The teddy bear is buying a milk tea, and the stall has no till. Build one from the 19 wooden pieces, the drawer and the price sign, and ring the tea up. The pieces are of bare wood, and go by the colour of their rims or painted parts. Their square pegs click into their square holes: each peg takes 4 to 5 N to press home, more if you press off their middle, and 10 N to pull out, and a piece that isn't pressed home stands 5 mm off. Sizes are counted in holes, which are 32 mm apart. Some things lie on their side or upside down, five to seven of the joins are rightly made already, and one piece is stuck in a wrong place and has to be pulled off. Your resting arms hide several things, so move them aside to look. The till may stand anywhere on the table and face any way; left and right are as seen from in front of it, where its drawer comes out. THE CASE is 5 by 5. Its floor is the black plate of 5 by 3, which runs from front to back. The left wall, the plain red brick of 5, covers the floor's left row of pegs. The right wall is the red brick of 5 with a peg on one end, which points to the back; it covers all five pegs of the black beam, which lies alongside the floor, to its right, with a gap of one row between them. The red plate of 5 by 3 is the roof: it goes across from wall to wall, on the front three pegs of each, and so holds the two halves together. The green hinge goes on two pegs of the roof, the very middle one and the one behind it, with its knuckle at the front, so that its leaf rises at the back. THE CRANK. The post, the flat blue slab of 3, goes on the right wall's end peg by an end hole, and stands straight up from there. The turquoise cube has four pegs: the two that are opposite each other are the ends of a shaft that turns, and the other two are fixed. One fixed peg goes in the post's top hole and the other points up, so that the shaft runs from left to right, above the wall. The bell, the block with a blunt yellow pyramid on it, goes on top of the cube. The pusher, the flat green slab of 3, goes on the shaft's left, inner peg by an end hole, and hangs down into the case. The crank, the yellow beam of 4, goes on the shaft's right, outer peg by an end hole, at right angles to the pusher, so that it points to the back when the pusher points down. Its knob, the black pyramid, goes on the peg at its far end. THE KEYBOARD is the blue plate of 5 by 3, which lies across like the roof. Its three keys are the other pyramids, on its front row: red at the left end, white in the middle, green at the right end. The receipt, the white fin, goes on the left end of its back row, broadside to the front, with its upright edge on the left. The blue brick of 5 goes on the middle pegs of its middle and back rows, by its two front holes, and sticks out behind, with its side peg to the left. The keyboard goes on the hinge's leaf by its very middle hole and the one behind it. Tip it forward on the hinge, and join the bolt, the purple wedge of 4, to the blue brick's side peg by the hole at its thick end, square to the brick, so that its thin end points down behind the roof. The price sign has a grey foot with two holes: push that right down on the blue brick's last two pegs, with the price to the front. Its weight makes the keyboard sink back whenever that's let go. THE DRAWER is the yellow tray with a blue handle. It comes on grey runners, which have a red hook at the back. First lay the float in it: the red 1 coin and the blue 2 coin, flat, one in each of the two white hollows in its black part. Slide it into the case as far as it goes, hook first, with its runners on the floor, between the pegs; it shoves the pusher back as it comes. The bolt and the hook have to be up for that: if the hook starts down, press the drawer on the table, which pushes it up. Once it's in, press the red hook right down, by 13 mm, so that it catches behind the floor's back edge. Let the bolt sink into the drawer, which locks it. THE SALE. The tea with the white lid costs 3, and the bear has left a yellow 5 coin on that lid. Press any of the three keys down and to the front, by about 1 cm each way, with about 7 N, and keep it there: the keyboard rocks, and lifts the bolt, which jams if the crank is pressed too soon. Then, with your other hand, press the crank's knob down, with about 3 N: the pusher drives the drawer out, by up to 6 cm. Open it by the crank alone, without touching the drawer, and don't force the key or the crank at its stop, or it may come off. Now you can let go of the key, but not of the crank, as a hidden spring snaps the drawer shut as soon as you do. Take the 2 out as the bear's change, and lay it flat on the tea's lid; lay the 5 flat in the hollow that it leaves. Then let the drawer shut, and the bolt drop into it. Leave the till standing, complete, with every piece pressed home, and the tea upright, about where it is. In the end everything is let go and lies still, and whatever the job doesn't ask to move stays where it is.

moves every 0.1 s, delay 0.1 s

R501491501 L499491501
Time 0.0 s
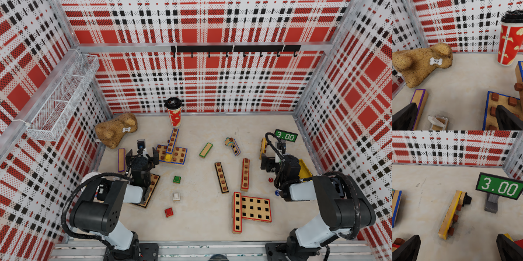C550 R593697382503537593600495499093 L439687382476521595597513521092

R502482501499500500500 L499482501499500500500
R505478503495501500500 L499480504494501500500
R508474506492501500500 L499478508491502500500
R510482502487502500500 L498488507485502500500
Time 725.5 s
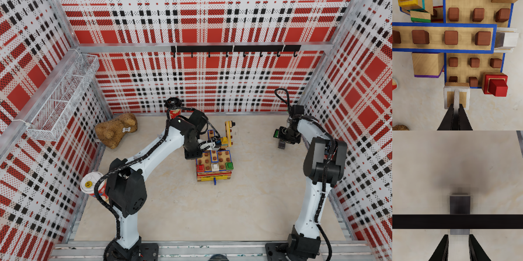C550 R617707409510594532595500468025 L503678370518595525509523403005

hold
hold
R499500501501500500525 L501501501
R500500500501500500525 L501502502
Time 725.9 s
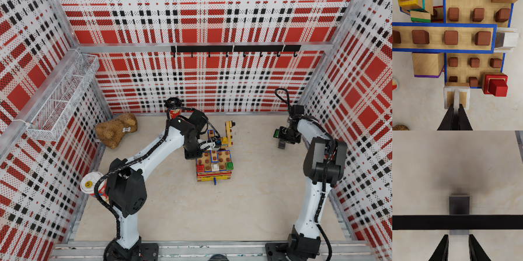C550 R618707409511594532595500468036 L503678370518595525509523403005

R499502500500500500513 L502503503
R499505499 L503504504
R500510498 L504505506
R500514498 L505506507
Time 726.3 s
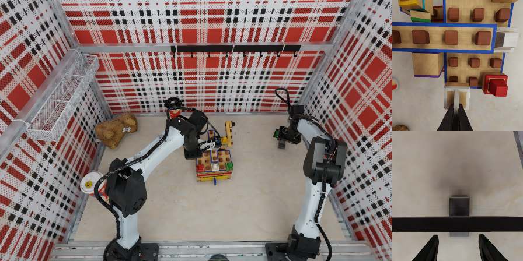C550 R618707410511594532595500468049 L503678370518595525509523403005

R500517497 L506507507
R500520495 L506507508
R499518494 L506506508
R500517495 L507505508
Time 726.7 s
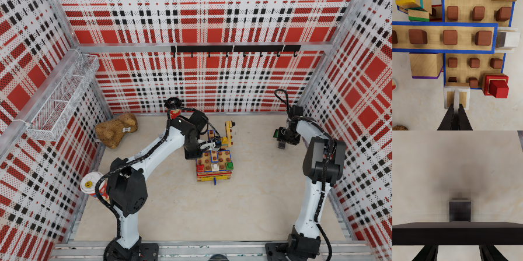C550 R618710410511594533595500468049 L503679370518595524509523403005

R500515495 L507504509
R500515495 L507504509
R500516494 L506503508
R500517493 L506502508
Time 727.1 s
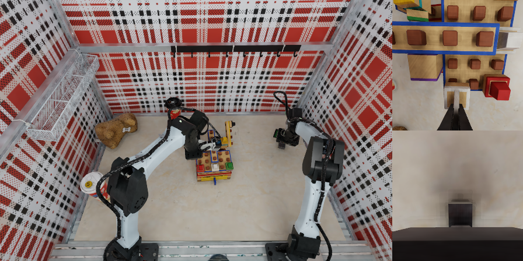C550 R618712411511594534595500468049 L503680370517596524509523403005

R500516493 L506502508
R500515493 L506502507
R500512494 L506502507
R500510494 L506502507
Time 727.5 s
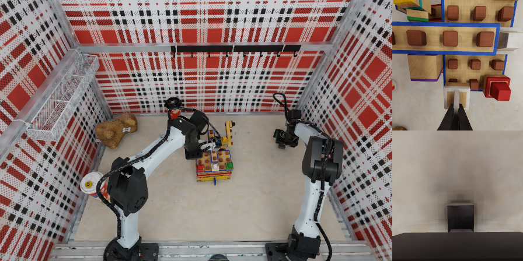C550 R618715411511594533595500468049 L503680371517596524509523403005

R500508493 L506502507
R500508493 L506502507
R500508493 L505502506
R500508493 L503501504
